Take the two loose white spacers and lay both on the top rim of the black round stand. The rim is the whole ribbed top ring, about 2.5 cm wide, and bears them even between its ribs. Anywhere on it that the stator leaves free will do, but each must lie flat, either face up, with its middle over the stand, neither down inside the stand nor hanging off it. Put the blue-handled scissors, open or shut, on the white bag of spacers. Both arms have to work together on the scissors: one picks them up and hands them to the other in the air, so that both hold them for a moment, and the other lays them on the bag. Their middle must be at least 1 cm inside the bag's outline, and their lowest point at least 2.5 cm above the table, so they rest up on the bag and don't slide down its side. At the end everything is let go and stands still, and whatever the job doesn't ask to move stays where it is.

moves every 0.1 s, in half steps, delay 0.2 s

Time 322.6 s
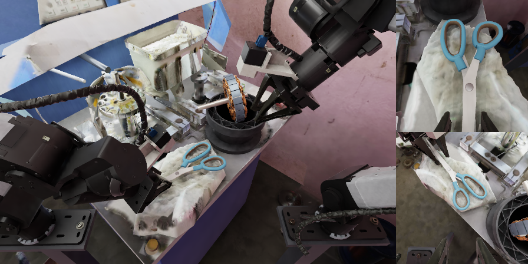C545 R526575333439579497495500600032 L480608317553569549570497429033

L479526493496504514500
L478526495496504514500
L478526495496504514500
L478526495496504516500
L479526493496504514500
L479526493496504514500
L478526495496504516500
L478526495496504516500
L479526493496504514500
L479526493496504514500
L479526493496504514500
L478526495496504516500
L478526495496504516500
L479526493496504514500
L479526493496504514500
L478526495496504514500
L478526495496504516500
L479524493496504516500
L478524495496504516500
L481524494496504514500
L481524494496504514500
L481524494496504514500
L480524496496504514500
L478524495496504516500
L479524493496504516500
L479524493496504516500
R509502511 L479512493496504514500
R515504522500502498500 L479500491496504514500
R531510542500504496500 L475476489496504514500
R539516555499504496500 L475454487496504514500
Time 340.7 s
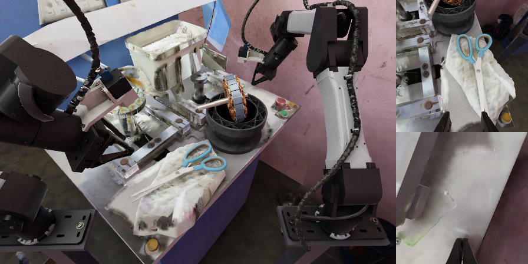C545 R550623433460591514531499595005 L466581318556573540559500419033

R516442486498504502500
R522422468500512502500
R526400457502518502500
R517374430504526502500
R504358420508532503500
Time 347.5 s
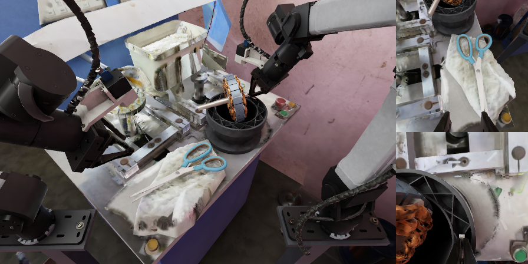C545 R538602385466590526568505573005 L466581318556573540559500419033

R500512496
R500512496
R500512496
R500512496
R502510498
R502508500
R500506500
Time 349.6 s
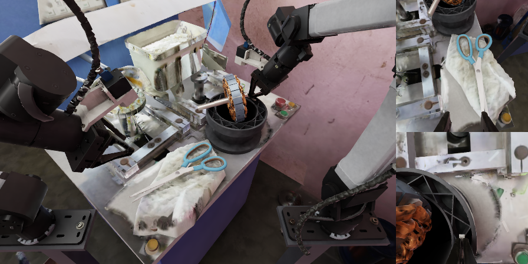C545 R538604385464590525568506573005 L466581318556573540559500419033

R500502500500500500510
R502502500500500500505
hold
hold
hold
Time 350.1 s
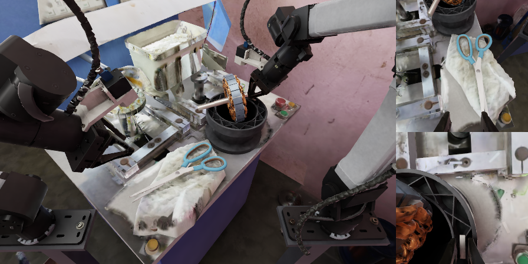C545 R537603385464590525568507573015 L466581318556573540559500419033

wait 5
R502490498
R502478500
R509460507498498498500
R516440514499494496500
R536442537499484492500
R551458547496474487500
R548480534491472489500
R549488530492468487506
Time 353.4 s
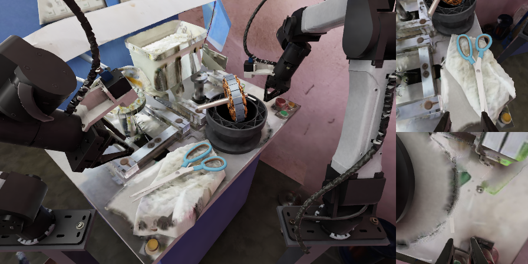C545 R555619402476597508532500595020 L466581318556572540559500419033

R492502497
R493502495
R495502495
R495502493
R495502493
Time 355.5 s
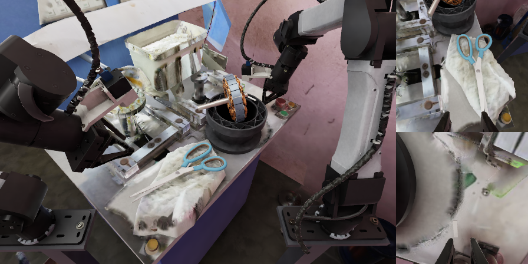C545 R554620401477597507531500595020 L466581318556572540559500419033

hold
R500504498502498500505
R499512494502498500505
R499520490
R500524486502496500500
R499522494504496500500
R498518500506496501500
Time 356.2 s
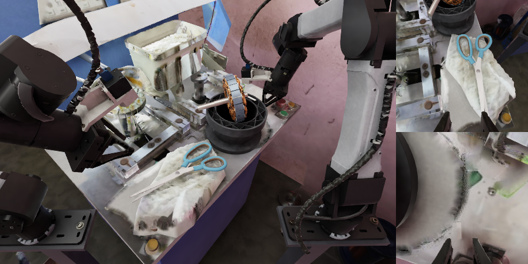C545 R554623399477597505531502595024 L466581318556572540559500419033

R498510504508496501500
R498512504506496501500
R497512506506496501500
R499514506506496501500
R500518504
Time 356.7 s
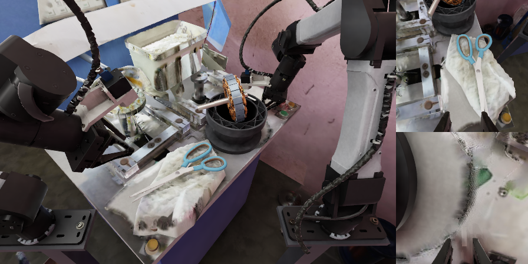C545 R554625398477597506531501595024 L466581318556572540559500419033

R500520500
R500520500
R500518500
R500514500
R500510500
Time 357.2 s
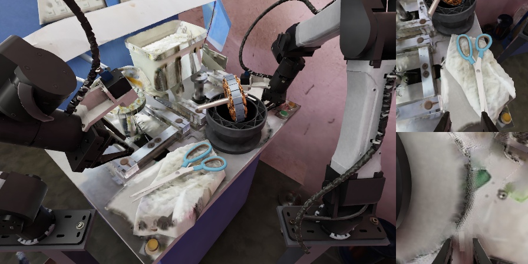C545 R554627399477597508531500595024 L466581318556572540559500419033

R500510498
R500510498
R500510498
R500510498
R500510498
R500510498
R500508498
R500506498
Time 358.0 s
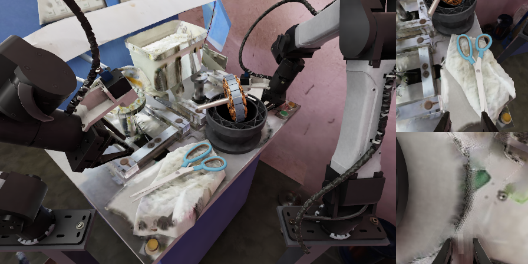C545 R554628399477597508530499595024 L466581318556572540559500419033

R500506498500498500495
R500506498500498500495
R500506498500498500494
R500506498500498500494
R500506500500498500494
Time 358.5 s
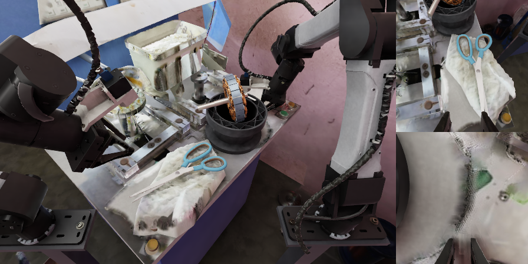C545 R553628399477597508530500595019 L466581318556572540559500419033

R500506500500498500494
R502506500500500500495
R502506500500500500495
R502506500500500498495
R502506500500500498495
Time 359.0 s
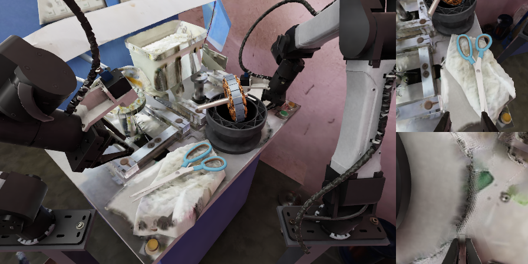C545 R553628399476597507529500596008 L466581318556572540559500419033

R504506500
R504506500
R504506500
R504506500500500498507
R504506500
R504506500
R504506500
R504506500
R502506500
R504506500
R504506500
R504494502
R503482506
R503474508
R502464512
R502458514
R501456512
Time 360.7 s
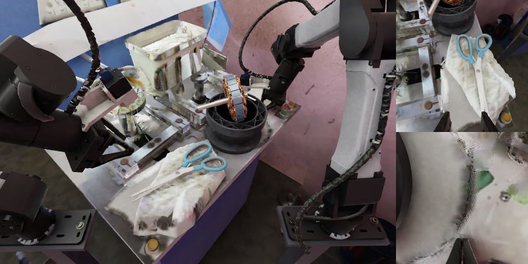C545 R553627399477597507529500596005 L466581318556572540559500419033

R501456508
R503456506
R501450506500502500500
R499444508500504500500
R494430501498516502500
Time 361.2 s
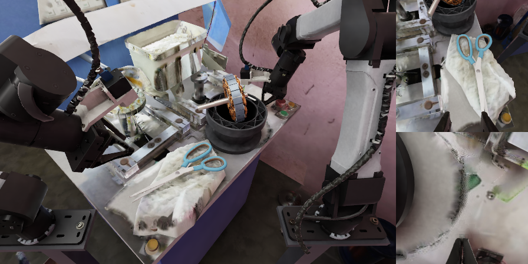C545 R553622401477597507529500596005 L466581318556572540559500419033

R488416497496526503500
R494406487496540503500
R500394482498548502500
R507386477502554502500
R509386477502558502500
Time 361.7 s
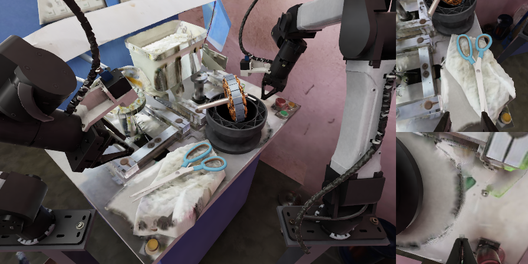C545 R552614400477597506541504591005 L466581318556572540559500419033

R505394474502560502500
R502402470502560502500
R498408466502560502500
R495410461502560502500
R490420452502562502500
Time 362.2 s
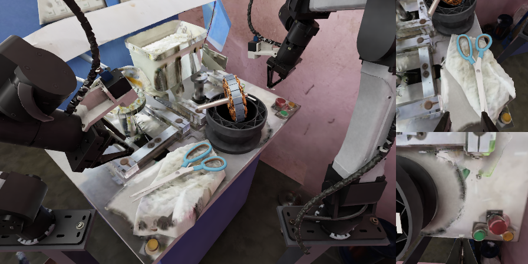C545 R553599395480597512568505573005 L466581318556572540559500419033

R487430446500562502500
R479446439500562502500
R477456439500562502500
R477474443502562502500
R482484451504558502500
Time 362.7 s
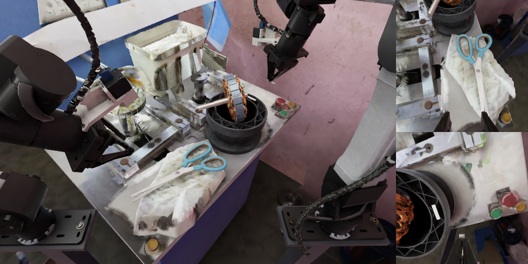C545 R548590385485597516587505549005 L466581318556572540559500419033

R490488467506548503500
R494490485510538501500
R496492498512530501500
R496494500514524502500
R498490502514518504500
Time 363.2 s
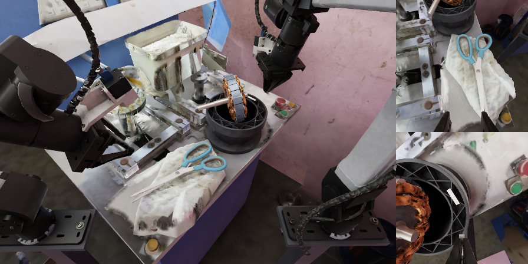C545 R545593375490598515596506527005 L466581318556572540559500419033

R499482506514514504500
R497480508514512504500
R497484506514510504500
R496488501514510504500
R498486502512510503500
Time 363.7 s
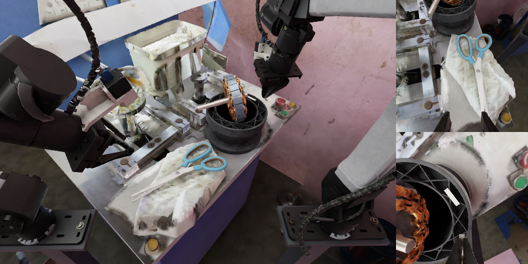C545 R544596374491598516598505521005 L466581318556572540559500419033

R497480508514508504500
R499474510514508504500
R501474510512506501500
R501472508512506501500
R501472508512504501500
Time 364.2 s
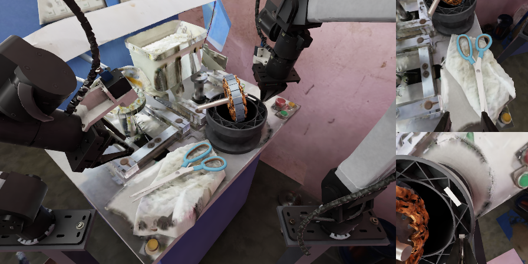C545 R544598373491598517598505519005 L466581318556572540559500419033

R501472508512504503500
R501472508512504503500
R501472508512504503500
R501472508512504503500
R501472506512504503500
R501472506512504503500
R501476506510504503500
R501484506508504501500
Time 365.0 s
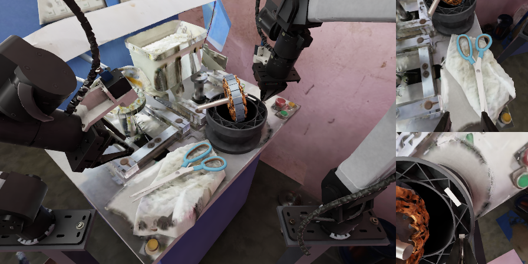C545 R544597374491598519598505519005 L466581318556572540559500419033

R501486506506504501500
R501486506506504501500
R501486506506504501500
R501486504506504501500
R501486504506504501500
R499486506506504501500
R500486504506504501500
R500486504506504503500
R501486504506504503500
R501486506506504503500
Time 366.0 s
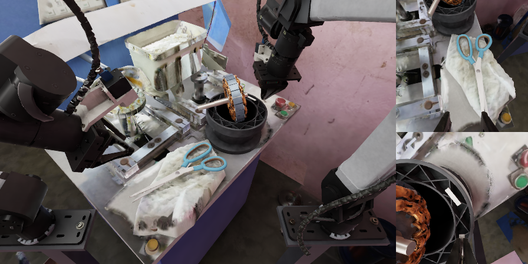C545 R544596374491598520598505519005 L466581318556572540559500419033

R501486504506504503500
R501486506506504503500
R501496506506504503500
R500508504506506503500
R501516504506508503500
R499516506508508503500
R499508512510508503500
R496500514510506503500
R496496514510504503500
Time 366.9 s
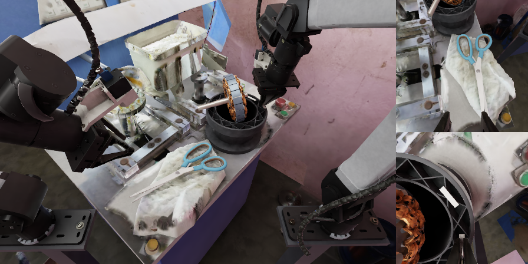C545 R544602373492598519598505517005 L466581318556572540559500419033

R497500512508504501500
R499500508508504501500
R499502506506504501500
R499502508506504501500
R499498508506504501500
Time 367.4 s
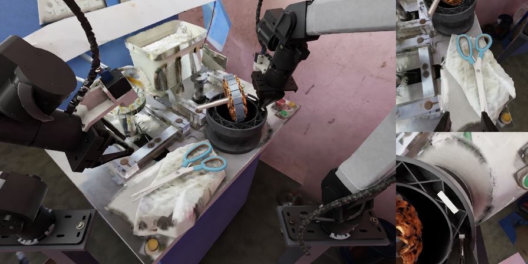C545 R544604373491598520599505516005 L466581318556572540559500419033

R501498506506504501500
R501498504
hold
hold
hold
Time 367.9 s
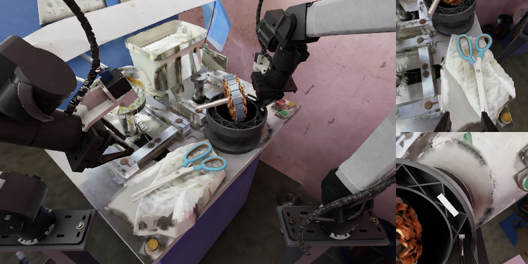C545 R544604374491597522599506516005 L466581318556572540559500419033

hold
hold
R502500502500500500514
R500498502500500500510
R502500500500500500505
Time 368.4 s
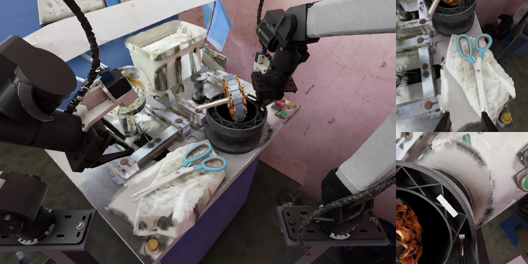C545 R543604374491597523599506515009 L466581318556572540559500419033

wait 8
R500490498
R500478500
R500456500
R497432506
R513420508
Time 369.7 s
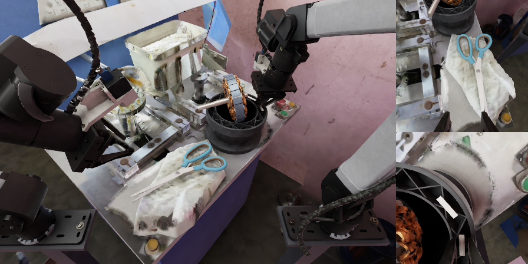C545 R544603373492597522599505515015 L466581318556572540559500419033

R530420504
R551432492500498500511
R560434489500496500511
R556436489500494502517
R552438490502492502511
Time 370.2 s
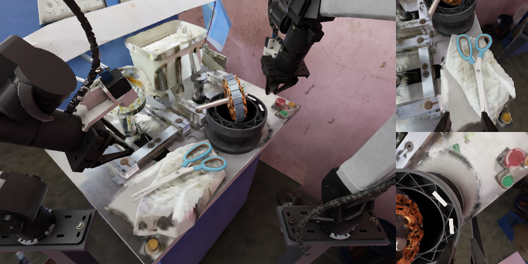C545 R551592375493597523599504512025 L466581318556572540559500419033

R539446491502490502510
R528454489502490502505
R511464493502490502500
R500472496501492504500
R496474500503494504500
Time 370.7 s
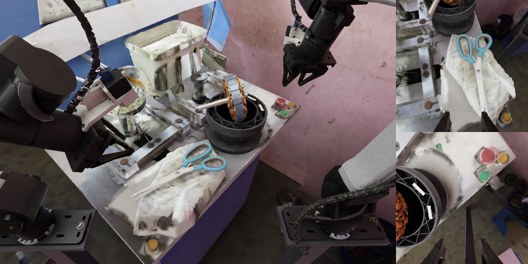C545 R560585373494597522599504512040 L466581318556572540559500419033

R496476501505496505500
R495476505505496505500
R495476505506496503500
R495476505506496503500
R495476505506496503500
R495476507508496503500
R495476507508496503500
R495476507508496503500
R495476507508498503500
R495476507508498503500
R495478505506498503500
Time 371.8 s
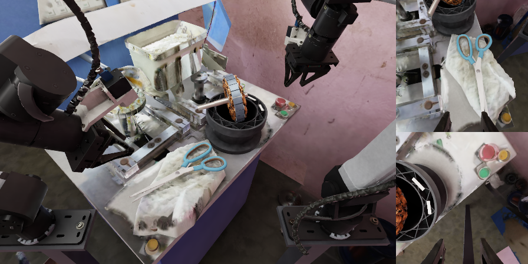C545 R560585373493598521599504514040 L466581318556572540559500419033

R496482503504498502500
R496484503
R498484504
R496486503
R496486503
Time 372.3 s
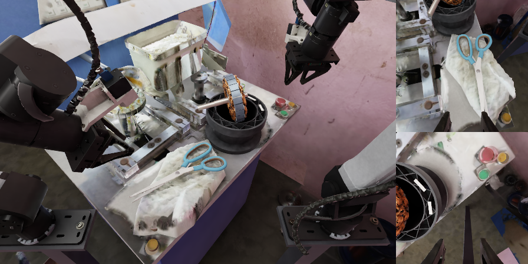C545 R560584373493597522599504514040 L466581318556572540559500419033

R496486503
R496486503
R496486503
R498486504
R498486504
R496488503
R498492502
R498492502
R498492502
R498492502
R498492502
R498492502
R498494502
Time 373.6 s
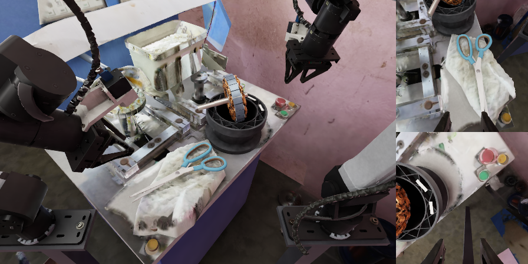C545 R560583373492597522599504515040 L466581318556572540559500419033

hold
hold
hold
hold
hold
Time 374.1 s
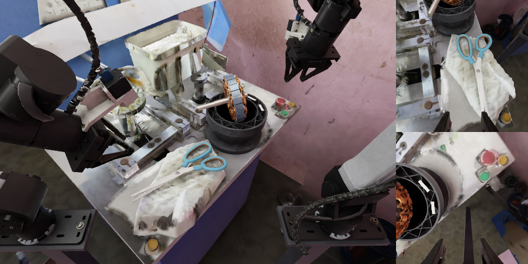C545 R560582373492597523599505515040 L466581318556572540559500419033

done
